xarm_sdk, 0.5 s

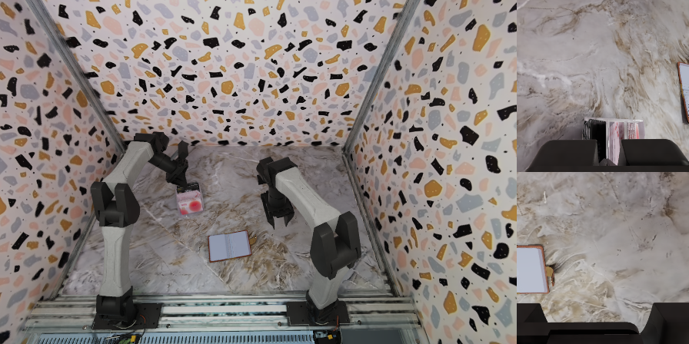R 245 -188 139, 0 -5 -100, 21 -98 5, 40. L 448 186 93, -2 -65 -76, -93 -26 25, 0. Camera -123 -90 870, 64 -3 -77, -2 -100 2
right.set_servo_cartesian([245.1, -187.8, 138.6, 177.0, 0.5, 12.1])
right.set_gripper_position(462)
left.set_servo_cartesian([448.4, 186.4, 92.8, 161.6, -37.1, -62.9])
left.set_gripper_position(0)

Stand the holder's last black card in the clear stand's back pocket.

right.set_servo_cartesian([245.0, -187.7, 138.5, 176.9, 0.5, 12.1])
left.set_servo_cartesian([448.6, 186.9, 90.9, 161.1, -37.1, -62.7])
left.set_gripper_position(172)
